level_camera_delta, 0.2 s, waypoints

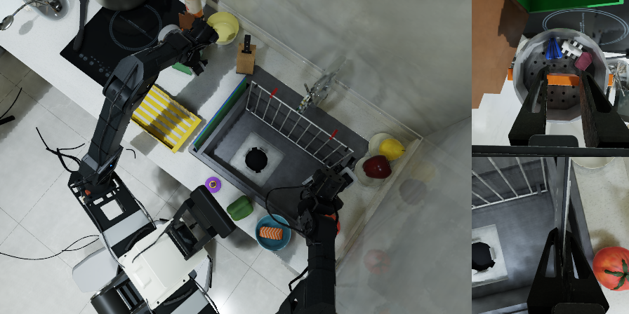R 264 940 101, 48 79 38, 62 1 -79, 3. L -198 973 568, -38 67 63, -77 15 -62, 24. Camera 1320, 0 98 19, 100 0 0

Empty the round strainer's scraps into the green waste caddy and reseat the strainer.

R500500500500499500497 L514512500517501514476
